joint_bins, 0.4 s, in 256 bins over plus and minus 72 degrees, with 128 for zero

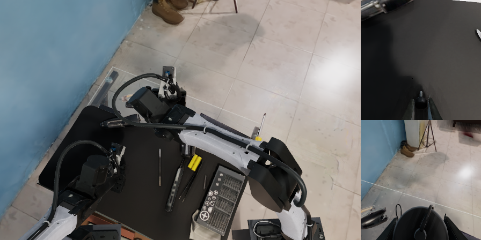R joints 52 124 103 -29 50 41, 432 33 167, 85 -14 -50, -15 -99 2, 55. L joints -24 58 14 -8 0 0, 227 212 25, 57 -25 -78, -39 -92 1, 15. Camera 19 8 862, 41 0 -91, -3 -100 -1

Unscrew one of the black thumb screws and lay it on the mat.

128 128 129 127 129 128 240 128 128 128 128 128 128 149
